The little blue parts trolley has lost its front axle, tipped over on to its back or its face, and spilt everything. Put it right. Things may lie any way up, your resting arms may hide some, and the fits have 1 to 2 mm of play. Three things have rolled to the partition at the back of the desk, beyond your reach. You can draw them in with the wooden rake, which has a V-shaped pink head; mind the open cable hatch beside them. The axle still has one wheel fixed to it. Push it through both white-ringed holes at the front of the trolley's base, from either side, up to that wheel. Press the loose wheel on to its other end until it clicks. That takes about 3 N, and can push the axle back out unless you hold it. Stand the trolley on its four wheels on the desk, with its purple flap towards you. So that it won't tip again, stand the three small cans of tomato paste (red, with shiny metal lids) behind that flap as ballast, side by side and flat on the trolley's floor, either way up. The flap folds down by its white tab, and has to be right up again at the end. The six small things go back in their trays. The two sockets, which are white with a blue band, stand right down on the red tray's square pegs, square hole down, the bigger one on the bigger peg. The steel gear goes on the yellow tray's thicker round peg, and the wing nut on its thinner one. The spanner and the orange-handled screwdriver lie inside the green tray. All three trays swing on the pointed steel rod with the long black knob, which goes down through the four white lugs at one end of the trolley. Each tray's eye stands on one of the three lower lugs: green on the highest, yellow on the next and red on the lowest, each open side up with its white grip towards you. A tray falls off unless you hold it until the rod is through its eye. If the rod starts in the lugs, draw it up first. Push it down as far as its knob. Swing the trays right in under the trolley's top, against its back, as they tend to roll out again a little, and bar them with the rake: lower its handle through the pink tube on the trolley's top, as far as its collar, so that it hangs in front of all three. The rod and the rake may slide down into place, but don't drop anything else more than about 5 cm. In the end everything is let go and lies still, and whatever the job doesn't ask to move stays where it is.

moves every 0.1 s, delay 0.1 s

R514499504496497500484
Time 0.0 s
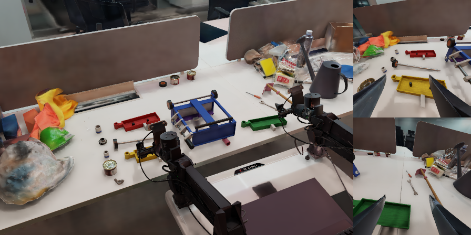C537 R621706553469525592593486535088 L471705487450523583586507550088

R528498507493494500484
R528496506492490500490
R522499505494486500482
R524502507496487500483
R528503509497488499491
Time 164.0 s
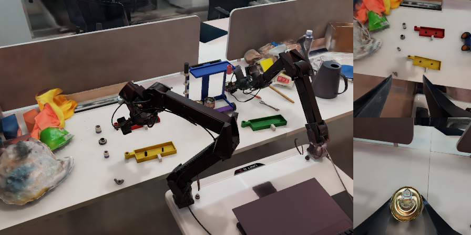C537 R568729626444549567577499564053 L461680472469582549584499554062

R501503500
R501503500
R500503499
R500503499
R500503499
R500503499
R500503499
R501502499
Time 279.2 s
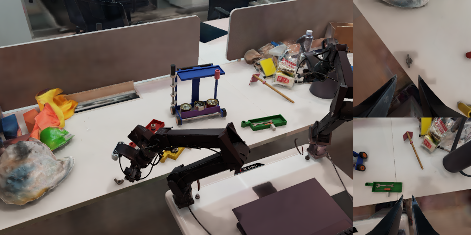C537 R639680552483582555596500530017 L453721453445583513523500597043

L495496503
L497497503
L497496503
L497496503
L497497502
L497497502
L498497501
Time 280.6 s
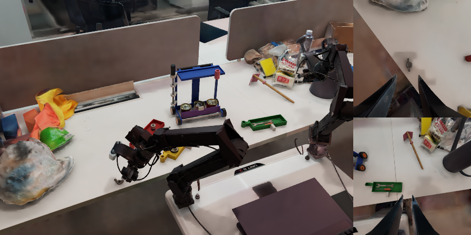C537 R639680552483582555596500530017 L450723455445583513522500597043

L489514501499494501500
L489513501499494501500
L491513500499494500500
L492510499499495500500
L495508499499496500500
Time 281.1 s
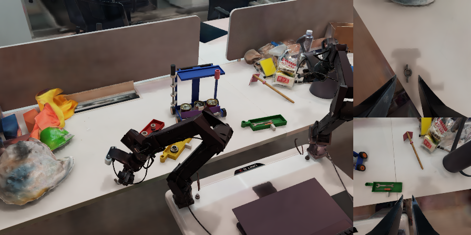C537 R639680552483582555596500530017 L445729456445583508516501599043

L496507499
L496507498
L496508498
L497509498
L497507498
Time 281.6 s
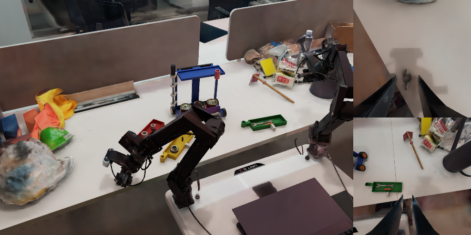C537 R639680552483582555596500530017 L443732456444583507514501599043

L499504498
L501502499
L502502499500500500463
L502502498500500500463
L502503499500500499475
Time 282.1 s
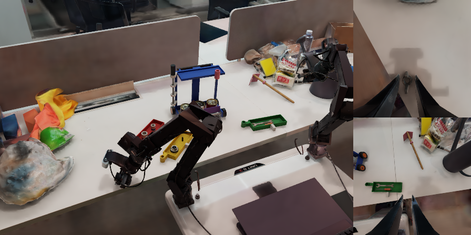C537 R639680552483582555596500530017 L442733456444582507514501599019

L501502499500500499488
L502502499500500499488
L502502499499500499488
L502502499
L502502499
L501501498
L501501499
L502501499
L502501499
L501501499
L501501499
L501501499
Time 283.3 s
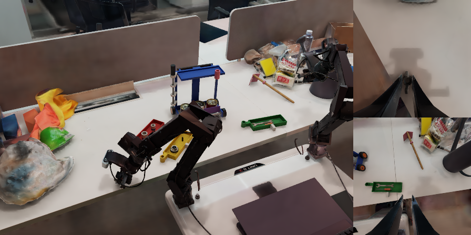C537 R639680552483582555596500530017 L442733456444582507514501599019

hold
L501501499
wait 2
L504485503500502500490
L507470506500504500490
L511465517502506502490
L514471525503507503490
L520478527502507502490
L519480528502505503490
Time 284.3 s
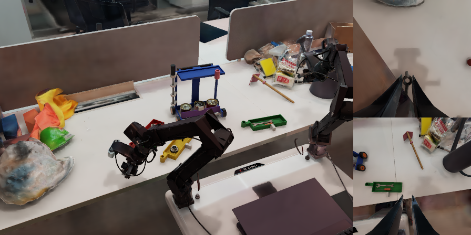C537 R639680552483582555596500530017 L452723462448585511525502597019

L519481529503505503490
L520483529504504503490
L510487520504502503490
L510488520504502503490
L515487526504503503490
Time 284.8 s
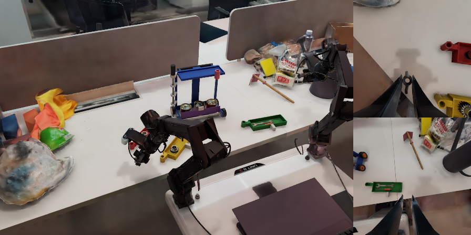C537 R639680552483582555596500530017 L461720472449585515534503594019

L521486533505505503490
L511489522505501503490
L511490522504501503490
L516490527504503503490
L522489534505505502490
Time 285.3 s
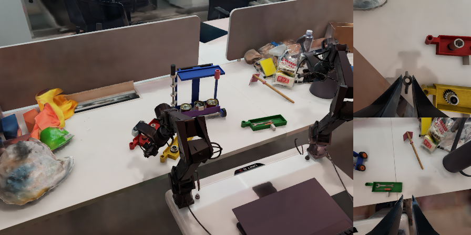C537 R639680552483582555596500530017 L471718482450584520542504591019

L523491534506505502490
L524492534506505502490
L524492534506505501490
L524492535506504501490
L525493536506505501490
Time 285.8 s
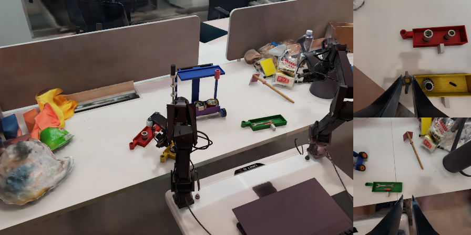C537 R639680552483582555596500530017 L484717494453584526552503585019

L525495535506505501490
L525496536506505501490
L525498536506505501490
L523498534507505501490
L516496527507504500490
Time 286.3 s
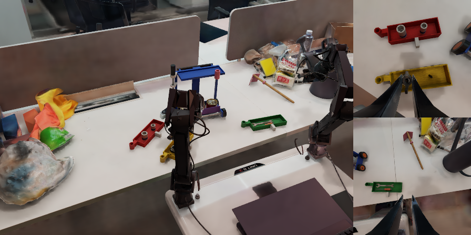C537 R639680552483582555596500530017 L496719507456584531562503579019

L512499523507503500490
L510502521506503500490
L511503519505503500490
L509501518505503500490
L508499517506502500490
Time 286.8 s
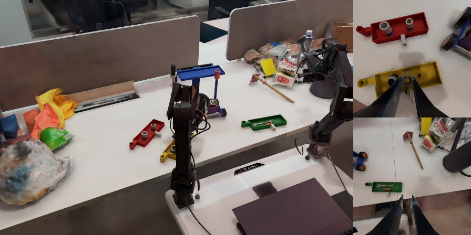C537 R639680552483582555596500530017 L501723511457584534565503576019

L506498516506502500490
L506498515506502500490
L506498515505502500490
L506498514505502500490
L505497513505501500490
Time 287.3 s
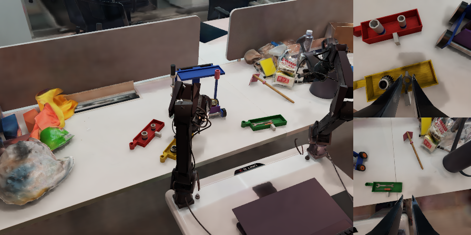C537 R639680552483582555596500530017 L503725514458583536568502574019

L504495513506501499490
L503494511505500499490
L502493510505500499490
L502494509505500499490
L502494509505500499490
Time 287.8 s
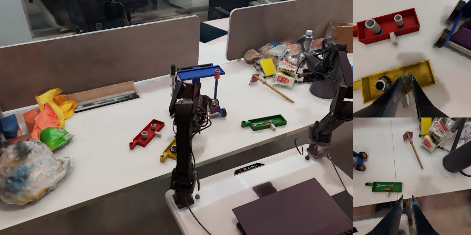C537 R639680552483582555596500530017 L503726515458583537568502573019

L502494509505500499490
L501495507503500500490
L500496505
L500497503
hold
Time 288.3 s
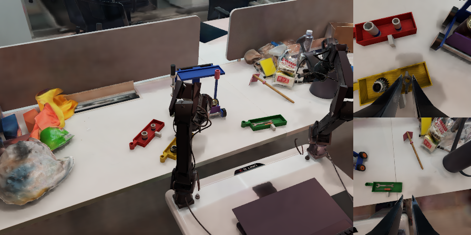C537 R639680552483582555596500530017 L504724517459582540568499573019

hold
L500500501500500500490
L501502501499500499490
L501505500
L501508499
L501509499
L501510498
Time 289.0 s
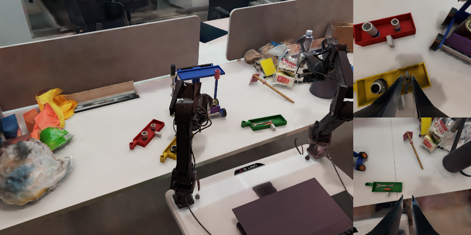C537 R639680552483582555596500530017 L504725518459582540568499573019

L501510498
L501510498
L501508498
L501505498
L502504499
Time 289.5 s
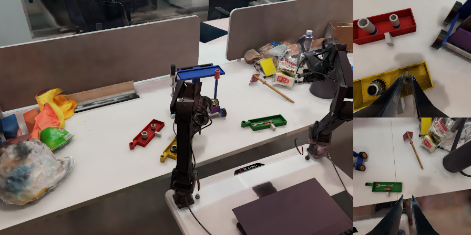C537 R639680552483582555596500530017 L504727517459582540568499573019

L502503499
L501503499
L501503499
L501503499
L501502499
L501502499
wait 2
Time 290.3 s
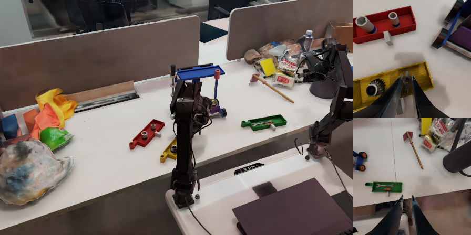C537 R639680552483582555596500530017 L504728517460583539569499573019

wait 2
L500503500
L500506500
L500505501
L500505501
L500506501
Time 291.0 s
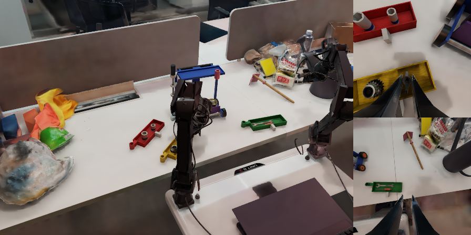C537 R639680552483582555596500530017 L504730517460583539569499573019

L500506500
L500502500
hold
L499500500500500500514
L499500500500500500505
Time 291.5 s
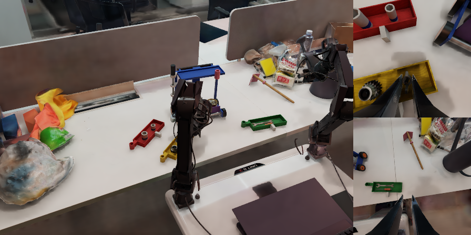C537 R639680552483582555596500530017 L505732517460583539569499573021

hold
hold
hold
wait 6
R489509494495501501500 L500490499
R478518487489503501500 L501480499
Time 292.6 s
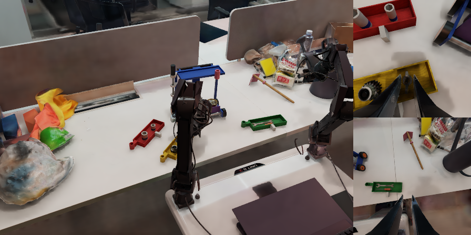C537 R637681552483582554595501530017 L504731517460583539569499572024

R477521484487504501500 L502475499
R482524482488506499507 L501474500503503501500
R483527481490507497507 L499473500505507501500
R483529479490507496505 L498470503506510501500
R491518487494506497500 L499481503504507501500
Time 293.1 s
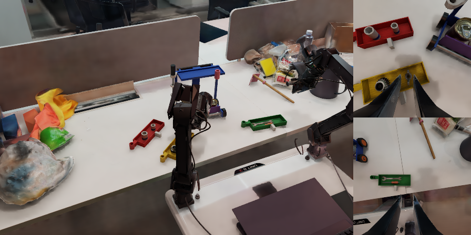C537 R626692543486591539596504527023 L504718517463580546574495567024

R494519487497506496505 L498481505504508501505
R492524483498505494505 L497477506506511501505
R489528478498505493500 L495468509509513501500
R494517488500506495500 L498479508506509501500
R496518489505506495505 L498479509505509501500
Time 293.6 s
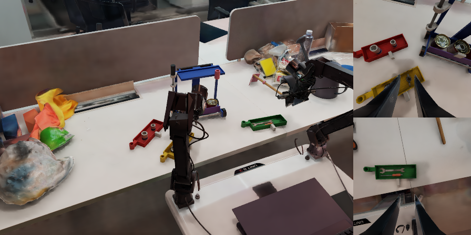C537 R621703535494594534597498524027 L502708519468575558582491556028

R495523485510504494505 L497474510506512500500
R494527481511504494500 L495465512509513500500
R495522488515504498505 L496462515511515501506
R496519492517503502500 L496461516511516501506
R497513496516503503500 L497465514510514501500
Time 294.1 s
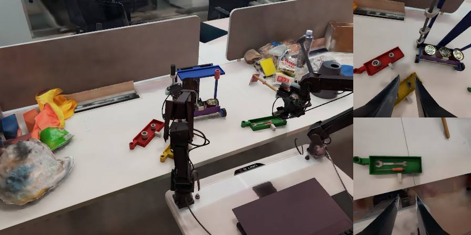C537 R617714526499587549597488523036 L499695523480568570591487539033

R496510498515501506500 L497464515511515501500
R495509500516499509500 L496463515511516502500
R496507501514499508500 L497465514510514502500
R494507504513499509500 L498464515511515502506
R492508506514498511500 L497462516512517501506
